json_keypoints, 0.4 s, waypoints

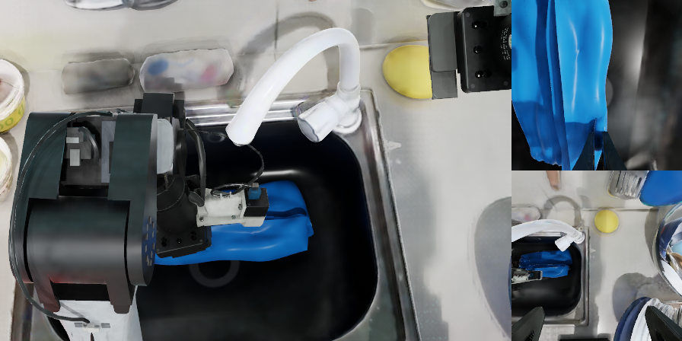R 273 -204 460, 48 -2 -88, -1 -100 1, 92. L 267 85 89, -11 -21 -97, -99 -3 12, 9. Camera -74 39 971, 45 -4 -89, -10 -100 0
{"right": {"points": [215.5, -201.7, 565.1, 273.6, -147.6, 459.0, 272.4, -259.8, 460.6]}, "left": {"points": [279.8, 110.8, 205.0, 252.5, 84.7, 90.2, 281.0, 85.5, 86.9]}}

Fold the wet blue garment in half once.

{"right": {"points": [215.5, -201.7, 565.2, 273.7, -147.6, 459.2, 272.5, -259.8, 460.7]}, "left": {"points": [312.2, 110.6, 223.9, 305.7, 82.1, 107.1, 325.7, 82.7, 107.6]}}
